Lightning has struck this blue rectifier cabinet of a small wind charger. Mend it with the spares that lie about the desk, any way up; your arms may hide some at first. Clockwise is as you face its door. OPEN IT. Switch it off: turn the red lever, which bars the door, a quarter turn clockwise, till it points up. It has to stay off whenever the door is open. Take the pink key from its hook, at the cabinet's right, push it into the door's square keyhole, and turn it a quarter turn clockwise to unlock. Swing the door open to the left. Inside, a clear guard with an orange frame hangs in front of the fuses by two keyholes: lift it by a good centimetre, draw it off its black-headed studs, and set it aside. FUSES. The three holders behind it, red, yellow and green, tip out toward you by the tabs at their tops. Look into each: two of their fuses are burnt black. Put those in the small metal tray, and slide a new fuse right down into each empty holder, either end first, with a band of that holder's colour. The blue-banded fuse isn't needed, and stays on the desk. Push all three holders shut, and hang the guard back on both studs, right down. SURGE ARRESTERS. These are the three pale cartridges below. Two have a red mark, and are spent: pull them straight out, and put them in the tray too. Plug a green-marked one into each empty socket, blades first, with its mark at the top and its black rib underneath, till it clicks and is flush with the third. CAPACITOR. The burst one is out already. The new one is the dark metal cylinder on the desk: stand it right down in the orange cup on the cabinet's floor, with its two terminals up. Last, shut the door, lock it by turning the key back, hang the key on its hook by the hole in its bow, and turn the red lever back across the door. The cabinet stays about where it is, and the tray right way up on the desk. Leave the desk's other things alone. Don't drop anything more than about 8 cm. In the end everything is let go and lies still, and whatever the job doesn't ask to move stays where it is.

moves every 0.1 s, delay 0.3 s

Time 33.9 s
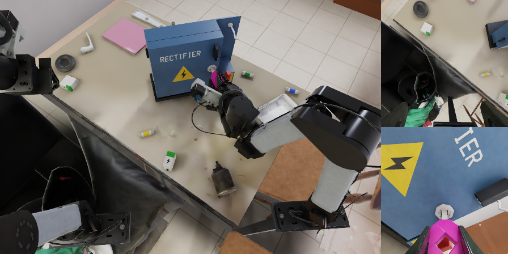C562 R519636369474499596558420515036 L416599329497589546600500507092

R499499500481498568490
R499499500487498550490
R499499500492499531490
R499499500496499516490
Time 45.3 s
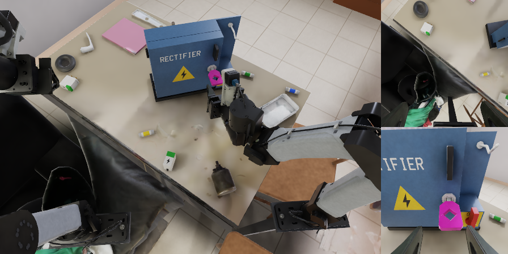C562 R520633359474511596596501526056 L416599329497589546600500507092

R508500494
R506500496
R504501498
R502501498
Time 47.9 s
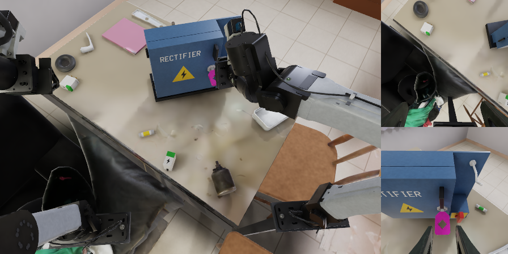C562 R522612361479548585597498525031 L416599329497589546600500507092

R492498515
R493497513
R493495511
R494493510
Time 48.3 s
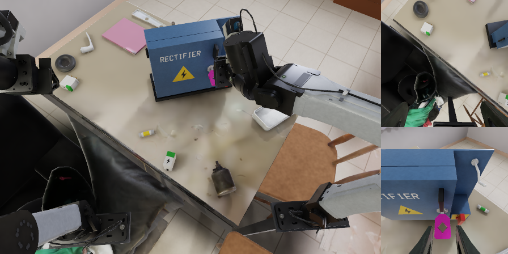C562 R522615364479549585597499525031 L416599329497589546600500507092

R494493510
R494494510
R494494510
R496496507
R497498504
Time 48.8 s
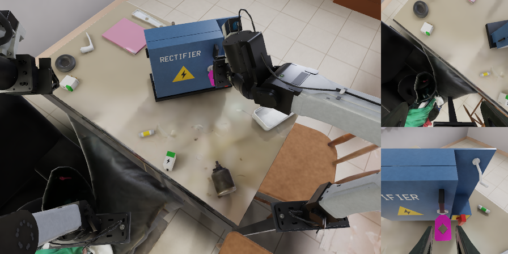C562 R521615365479549585597499525031 L416599329497589546600500507092

R498499502
hold
hold
hold
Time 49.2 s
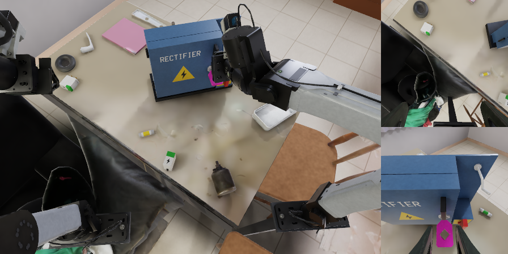C562 R520614367478548585597500525031 L416599329497589546600500507092

R499503506
R498506511
R499507509
R498507507
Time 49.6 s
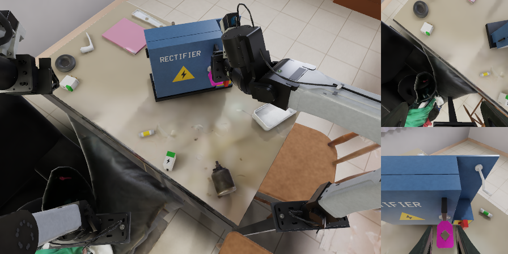C562 R520614367477548585597500526031 L416599329497589546600500507092

R497505507
R497505508
R498505505
R498504505
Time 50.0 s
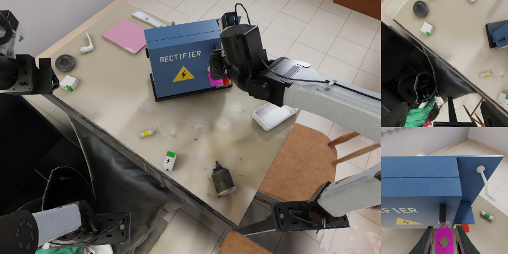C562 R519615371478548585597500525031 L416599329497589546600500507092

R497503505
R498504507
R498505507
R498504505
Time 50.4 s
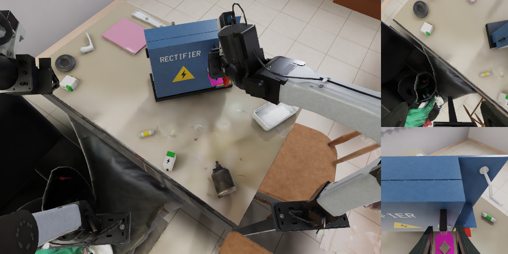C562 R518617373478548585597500525031 L416599329497589546600500507092

R499502502
hold
hold
hold
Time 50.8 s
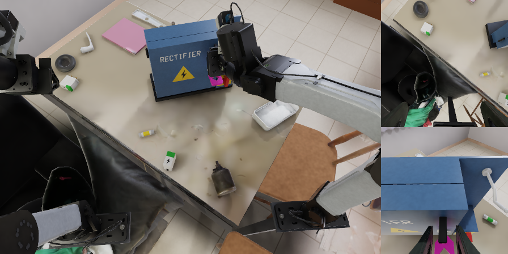C562 R518618375478548585597500525031 L416599329497589546600500507092

R500500500500500500470
R500500500500500500470
R500500500501500500491
R501500500501500500493
R501500500500500500493
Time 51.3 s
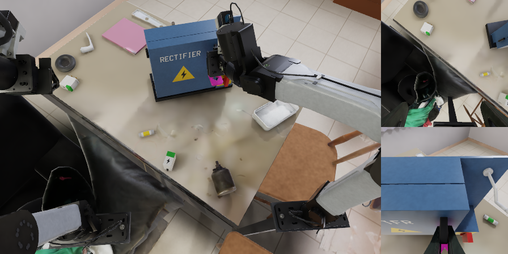C562 R518618375477548585597500526009 L416599329497589546600500507092

R501501500500500500493
R500500492500504500493
R498501484500507500493
R500500474500515500493
R499501464500521501493
R497500460500524501493
R494500459501525501493
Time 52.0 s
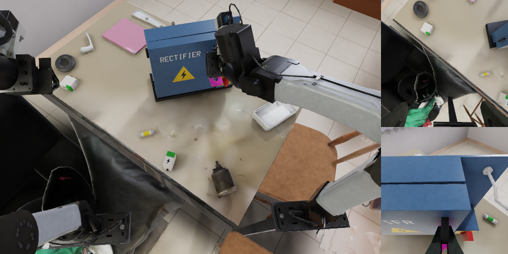C562 R518618373480548586597500523008 L416599329497589546600500507092

R492499464502523502493
R491499468503520502493
R490499472503518501493
R490499474503517501493
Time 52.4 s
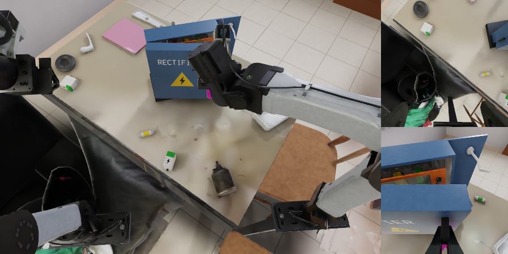C562 R517618361502549587600500498008 L416599329497589546600500507092

R492499483503511501493
R495499491503506501493
R498500495503502500527
R499500496503502500527
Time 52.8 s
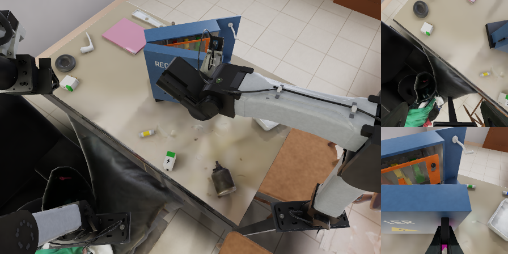C562 R514618353519549585598499479008 L416599329497589546600500507092

R499500497503501499518
R499500497
R500500497
R501501498
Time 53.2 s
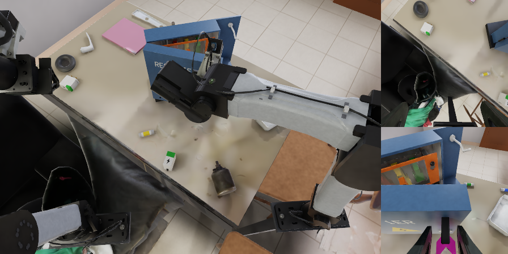C562 R513618352520549585597500477033 L416599329497589546600500507092

R500497492
R499494487
R495490485
R494490491501501504500
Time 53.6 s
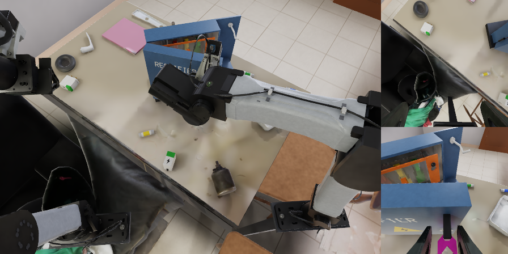C562 R513618351521547586597500476034 L416599329497589546600500507092

R496491494501501504500
R497493494
R496493493
R496492493
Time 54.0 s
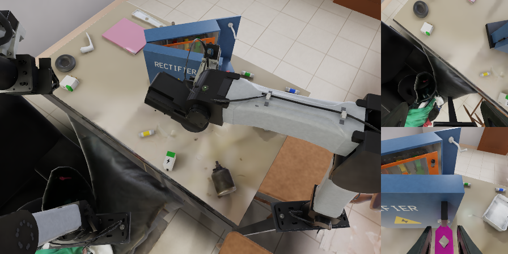C562 R512616346522547586597498476034 L416599329497589546600500507092

R496493495
R497494495
R497494494
R497495495
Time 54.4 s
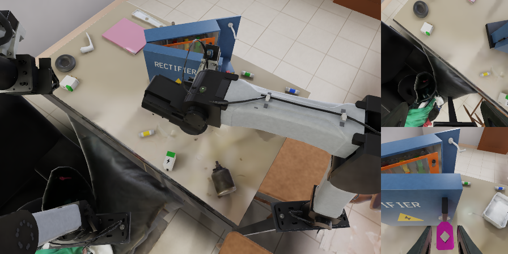C562 R511615344522547586597499476034 L416599329497589546600500507092

R497495498
R498497500
R499497500
R499497500
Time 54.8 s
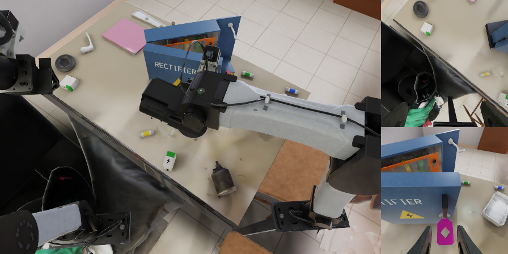C562 R511614342522547586597499476034 L416599329497589546600500507092

R499497500
R499498500
hold
hold
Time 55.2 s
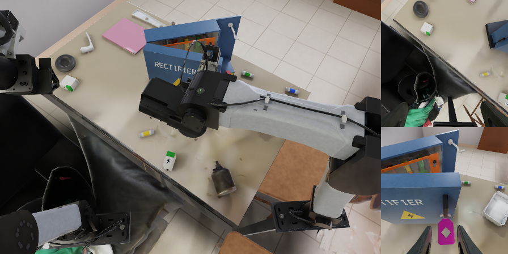C562 R511613342521547586597500476034 L416599329497589546600500507092

hold
R505481497501492500500
R511462495502485501500
R520451494502479499500
R525448494502476498500
R523462496502474494467
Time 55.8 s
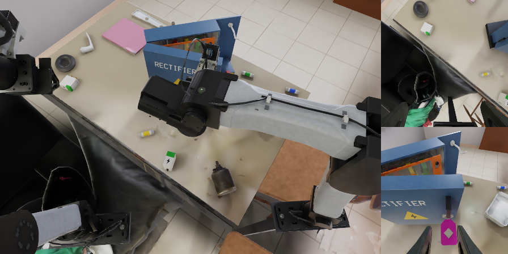C562 R510611342518546587598503478034 L416599329497589546600500507092

R520478499501473490467
R516489501500471488489
R512492501501470490500
R509494500501469492500
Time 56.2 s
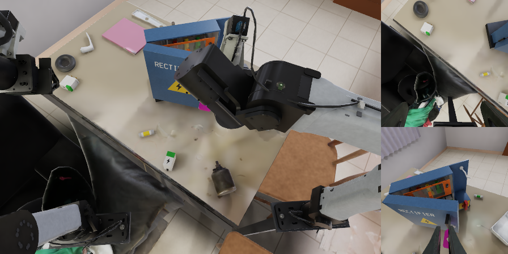C562 R515592341495539592599514500006 L416599329497589546600500507092

R507496499502468493500
R504500500502467494500
R502503499503466495500
R499506498503465496500
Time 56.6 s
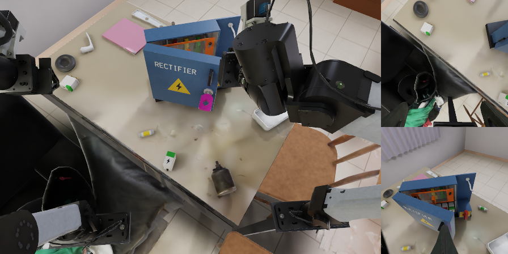C562 R521586344475537590597510523000 L416599329497589546600500507092

R497508497503464497500
R496510497504463499500
R495512496504463500500
R495516495505463500500
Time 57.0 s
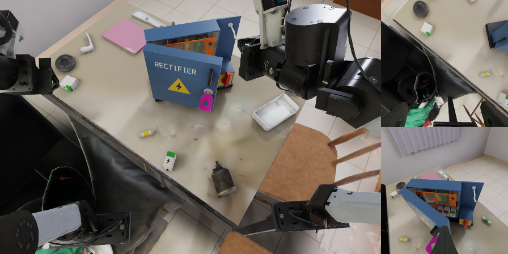C562 R525585349455535582589507545000 L416599329497589546600500507092

R494517495505462501500
R494522496505462501500
R493528498504462501500
R494534499504462501500
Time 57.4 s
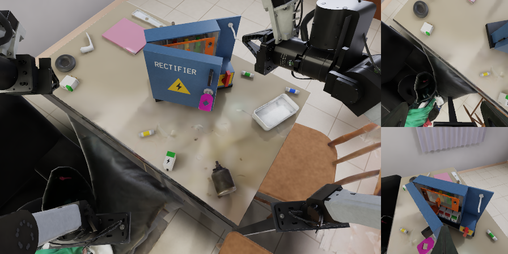C562 R528587354436531570575505566000 L416599329497589546600500507092

R496534499504463502500
R497536499505465503500
R498535500506467505500
R498524498507472505500
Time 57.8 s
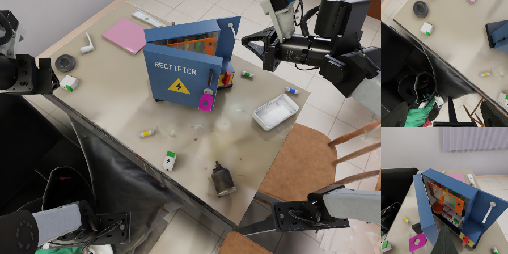C562 R529596361419530550553504584000 L416599329497589546600500507092

R494521499507475506500
R490516502509478507500
R491512502509481506500
R486506498507486506500
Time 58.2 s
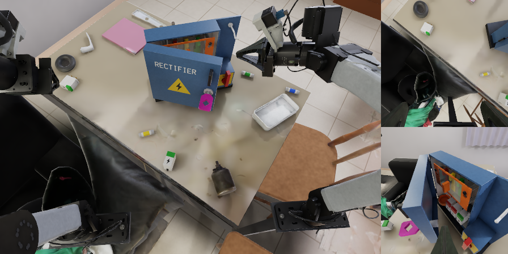C562 R530610365410531530533506594000 L416599329497589546600500507092

R481496495507490505500
R479492493505493505500
R481495491501494504500
R486499494498496503500
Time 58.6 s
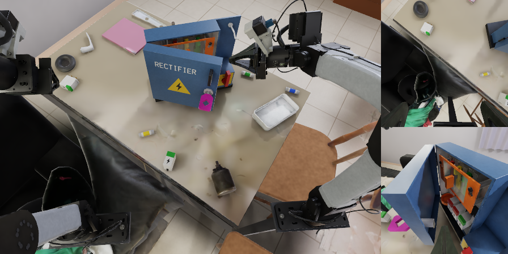C562 R526618369405527517518502598000 L416599329497589546600500507092

R489502497498497502500
R489502497499498502500
R489499497499498502500
R490499497499498502500
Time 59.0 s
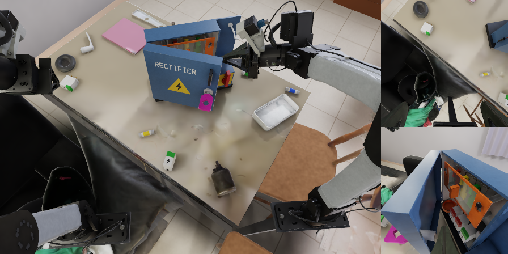C562 R520617368404525514514499599000 L416599329497589546600500507092

R491500497499498502500
R491500498499498502500
R493499497499498502500
R496498496499498502500
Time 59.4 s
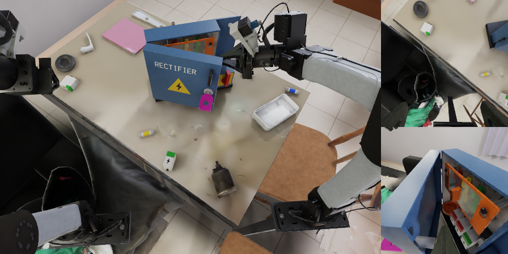C562 R517618368404525514514499599000 L416599329497589546600500507092

R499497496500498502500
R499496496500497502500
R499496496500497502500
R499496496500497502500
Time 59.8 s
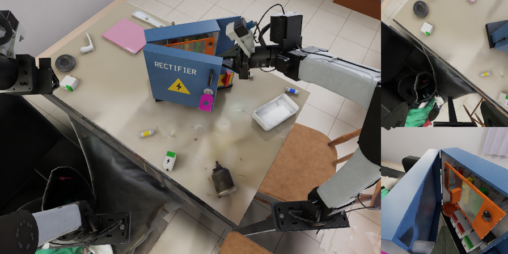C562 R515619368404525514515500599000 L416599329497589546600500507092

R499496496500497502500
R499496496500497502500
R499497497500498502500
R500498498
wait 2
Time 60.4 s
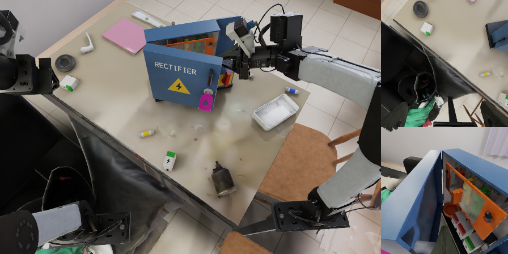C562 R515619368404524513513500599000 L416599329497589546600500507092

hold
hold
R499502493
R497502485
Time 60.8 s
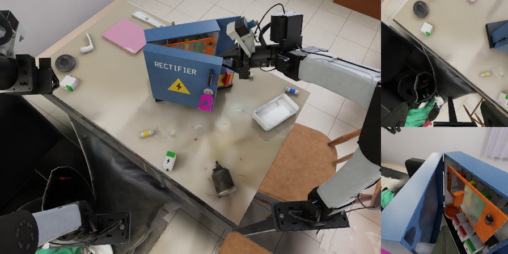C562 R514618368403523512512500599000 L416599329497589546600500507092

R496503477
R495499473500502499500
R494495470501504499500
R492496466501505499500
R487497461500505499500
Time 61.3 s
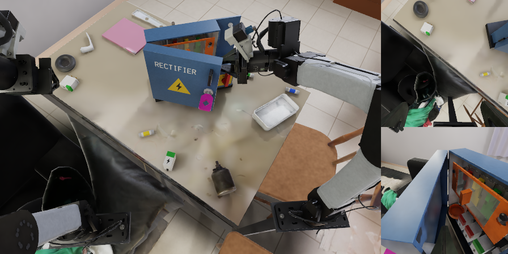C562 R513620364403523511511501599000 L416599329497589546600500507092

R484499460499506499500
R488499472499506499500
R486501475498507499500
R483502475499508499500
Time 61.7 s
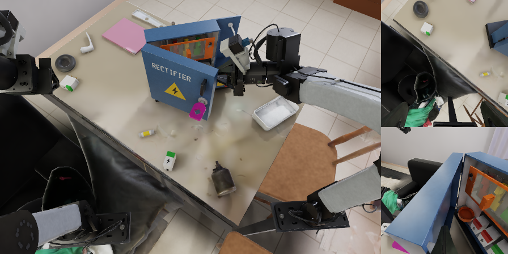C562 R509618353403522513513499599000 L416599329497589546600500507092

R485502477499507499500
R482502480499507499500
R479501481499508499500
R482502484499507499500
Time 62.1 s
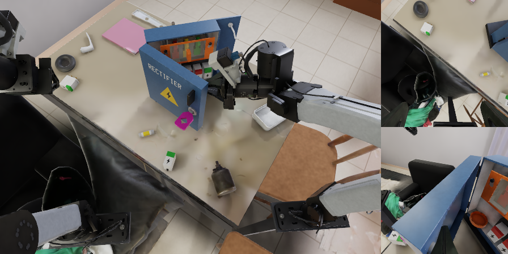C562 R502618343404522515515499599000 L416599329497589546600500507092

R480502485499508499500
R476501487500509499500
R480502489500507499500
R475502493500507499500
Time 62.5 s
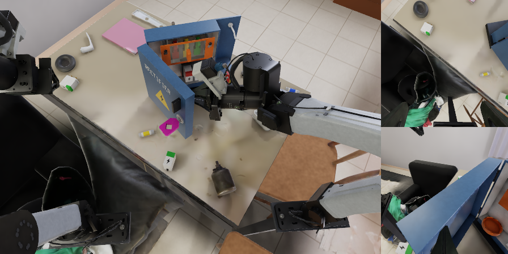C562 R493618336404523517517500598000 L416599329497589546600500507092

R469502496500508500500
R472499497500507500500
R471497499500507500500
R466494502501508501500
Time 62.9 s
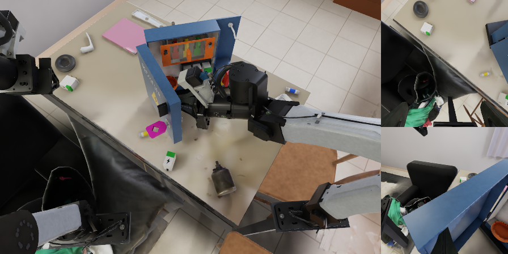C562 R485619331405523520521500598000 L416599329497589546600500507092

R470495502501507501500
R469495505501507501500
R465494508501508501500
R471493507501507501500
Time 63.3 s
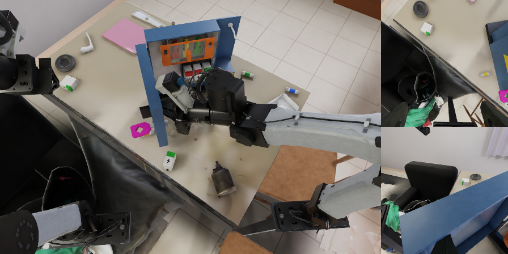C562 R474619328406524523524501597000 L416599329497589546600500507092

R470494509501507500500
R466494512501508500500
R471494511502507501500
R474496513501507501500
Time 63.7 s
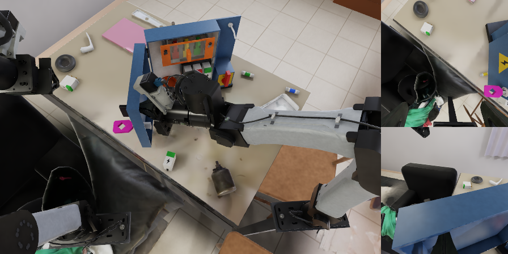C562 R464619329406524526527501596000 L416599329497589546600500507092

R476495514501507500500
R476495514501506500500
R481496513501506500500
R484496512501506501500
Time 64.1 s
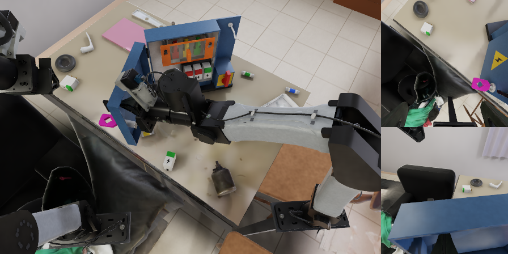C562 R454619331407524529530501595000 L416599329497589546600500507092

R486496511501505501500
R491496509501505500500
R493496508501504500500
R493496508502504500500
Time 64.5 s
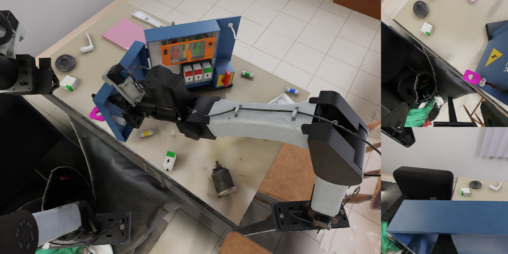C562 R447619334408523532533501594000 L416599329497589546600500507092

R491497509502504500500
R491497509501504500500
R491497509501504500500
R494497507501504500500
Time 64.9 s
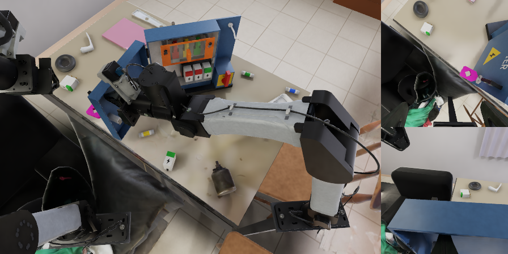C562 R445619336408523533534501594000 L416599329497589546600500507092

R496497505501504500500
R498497504501504500500
R498498504501503500500
R498498504501503500500
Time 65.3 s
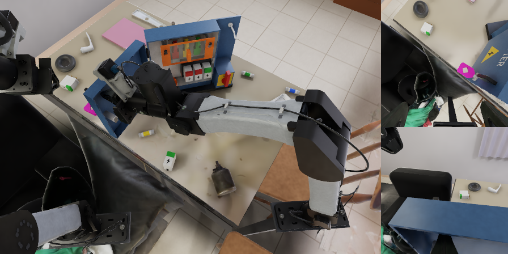C562 R443619337409523533535501594000 L416599329497589546600500507092

R498498504501503500500
R499498504501503500500
R500498503
R501499502
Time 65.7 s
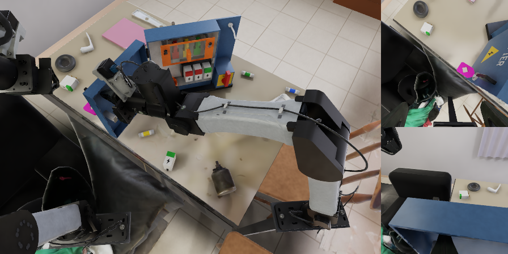C562 R443619338409523534535501594000 L416599329497589546600500507092

hold
hold
hold
hold
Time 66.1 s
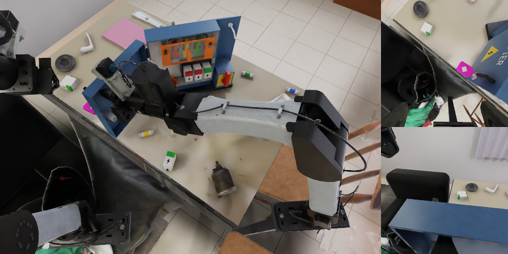C562 R442618338410523536537500593000 L416599329497589546600500507092

R514499495
R529498491500498500500
R529498491
R534486486501497501500
R539480484502497503500
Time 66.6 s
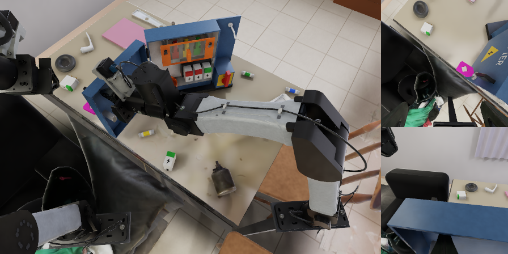C562 R443618338410523537538500593000 L416599329497589546600500507092

R534483486502497502500
R535488498503504503500
R539497508504511504500
R544505518504517503500
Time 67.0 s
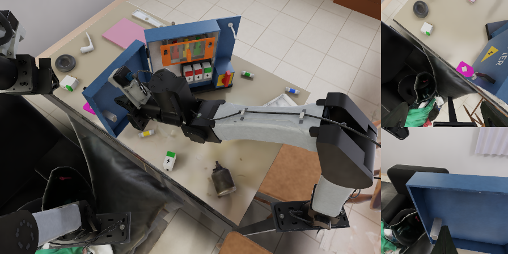C562 R453619334410525536537500593000 L416599329497589546600500507092

R546505525504522503500
R546504529504524504524
R547503530504525504524
R548504530504526504515
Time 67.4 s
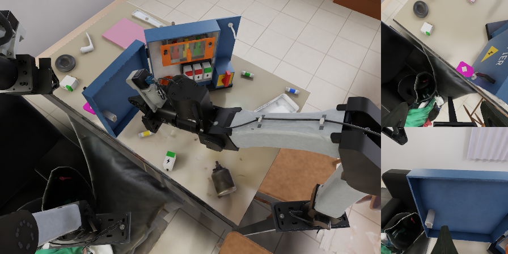C562 R462619335413519545546498589000 L416599329497589546600500507092

R549504529504527504500
R549505529504527504500
R550505529504527504500
R551507529504527504500
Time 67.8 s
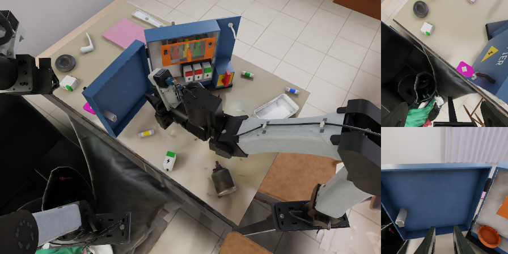C562 R473621343425512565565496576024 L416599329497589546600500507092

R550511528503527503500
R549516528502526501500
R547522526501525500500
R537522519500519498500
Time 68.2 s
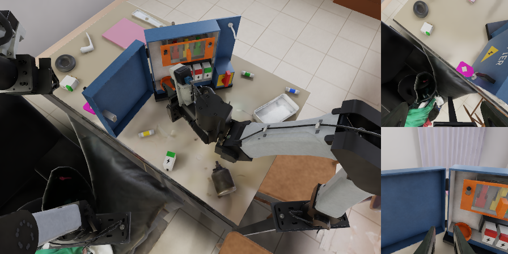C562 R486619351444502583583498556024 L416599329497589546600500507092

R529520519500515497500
R524516519500512498500
R521515520500511498500
R516510515500508498500
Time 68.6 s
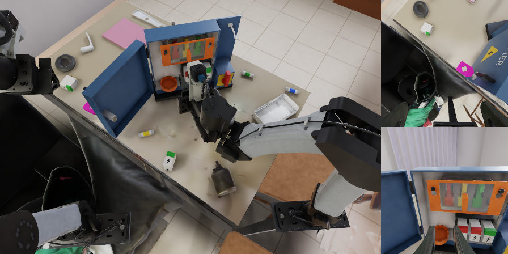C562 R496621358464497593593501536024 L416599329497589546600500507092

R509505513500504498500
R504500512
R501499513
R499501512
